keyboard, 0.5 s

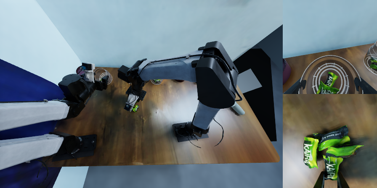R -10 506 196, -8 98 -19, -92 1 40, 22. L -218 423 319, 20 32 93, 98 1 -22, 81. Camera 520, 5 90 43, 100 -6 0

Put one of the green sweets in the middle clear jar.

R> a6 r54 w7 e26 l1 x18 L> d3 f15 w13 k18 j4 x21
